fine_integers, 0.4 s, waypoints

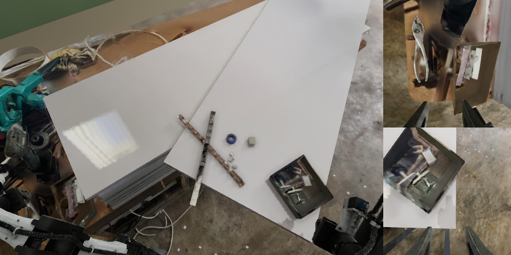R 307 -258 325, 53 -2 -85, -5 -100 -1, 42. L -18 638 214, 20 23 -95, 86 -51 6, 41. Camera 97 52 970, 46 21 -86, 42 -91 0
30744,-25796,32545,30141,-834,8650,4212,-1849,63847,21366,-26058,-15001,-4522,4141

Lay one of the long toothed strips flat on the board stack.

30737,-25786,32556,30147,-814,8657,4250,4996,56092,28167,-26993,-13285,-4926,4152
